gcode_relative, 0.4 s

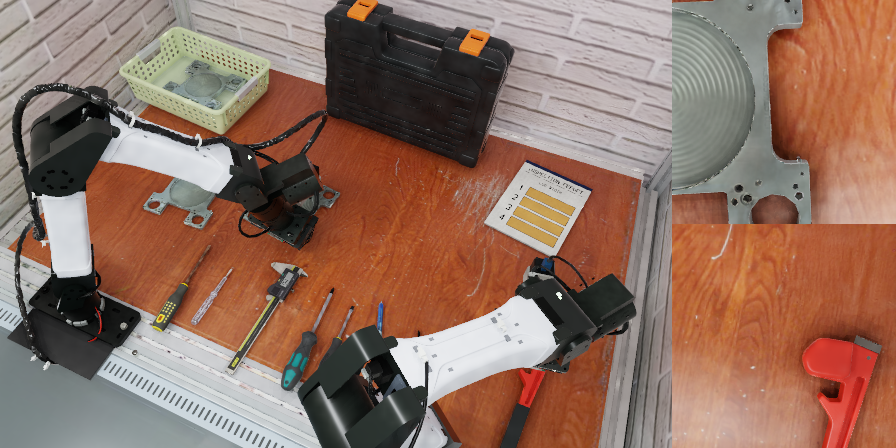R 197 -397 121, 41 8 -91, 18 -98 0, 55. L 296 37 32, 39 -8 -92, -15 -99 2, 65. Camera -236 -295 882, 55 25 -80, 42 -91 0

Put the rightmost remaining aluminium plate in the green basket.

T1 G91 G1 X0.0 Y0.0 Z0.0 A0.0 B0.0 C0.0 S55.8
T2 G91 G1 X-0.6 Y0.6 Z-0.2 A0.0 B0.1 C0.0 S65.0
